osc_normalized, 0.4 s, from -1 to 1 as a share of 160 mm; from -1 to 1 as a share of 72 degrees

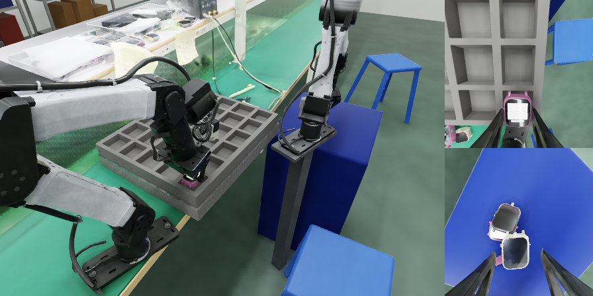R 123 -573 -38, 15 -20 -97, -62 -78 7, 66. L 29 125 98, 7 -25 -97, -97 -25 0, 41. Camera -402 403 581, 59 -51 -62, -65 -76 0

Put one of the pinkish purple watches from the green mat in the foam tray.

[-0.003, 0.002, -0.004, 0.001, 0.001, -0.002, -0.44, 0.001, -0.004, 0.012, -0.007, -0.004, -0.001, 0.24]
